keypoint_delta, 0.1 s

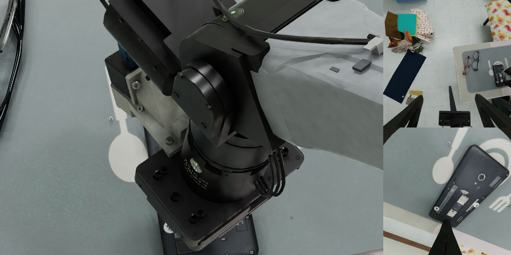R 55 641 242, -5 100 1, 77 3 63, 2. L -320 374 260, -3 88 47, 100 -1 7, 92. Camera 682, 6 90 44, 100 -7 0

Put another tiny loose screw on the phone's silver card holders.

R502500499508501509501500502 L500500500500500500500499500
